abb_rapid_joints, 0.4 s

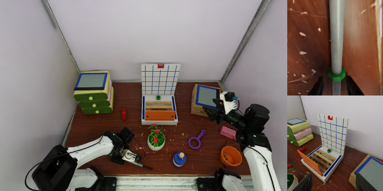R joints -15 48 43 -9 -49 -13, 299 -253 305, 79 57 -21, 58 -81 -1, 68. L joints -39 73 32 -45 2 69, 131 184 23, -1 -7 -100, -95 32 -1, 37. Camera -117 54 883, 63 2 -78, 1 -100 -1
T_ROB_R: MoveAbsJ [-15.4,48.4,42.6,-9.1,-49.3,-12.5], vmax, fine, tool0;
T_ROB_R: g_MoveTo 68.2;
T_ROB_L: MoveAbsJ [-39.4,73.2,31.5,-45.2,2.4,68.6], vmax, fine, tool0;
T_ROB_L: g_MoveTo 37.5;

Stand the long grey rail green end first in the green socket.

T_ROB_R: MoveAbsJ [-15.4,48.4,42.6,-9.2,-49.3,-12.5], vmax, fine, tool0;
T_ROB_R: g_MoveTo 68.4;
T_ROB_L: MoveAbsJ [-39.7,74.8,31.3,-44.3,1.5,67.7], vmax, fine, tool0;
T_ROB_L: g_MoveTo 38.5;
